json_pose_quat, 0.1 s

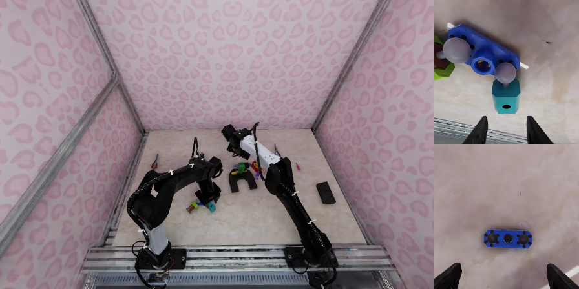R 512 -65 60, 41 -24 -88, -52 -85 -2, 84. L 212 101 55, -23 -15 -96, 54 -84 0, 41. Camera -133 67 872, 66 0 -75, -1 -100 -1
{"right": {"position": [0.512, -0.065, 0.060], "rotation": [0.058, 0.932, -0.265, 0.238], "gripper": 0.084}, "left": {"position": [0.212, 0.101, 0.055], "rotation": [0.040, 0.950, 0.280, -0.135], "gripper": 0.041}}

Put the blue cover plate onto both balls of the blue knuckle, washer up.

{"right": {"position": [0.513, -0.069, 0.057], "rotation": [0.073, 0.927, -0.274, 0.245], "gripper": 0.085}}
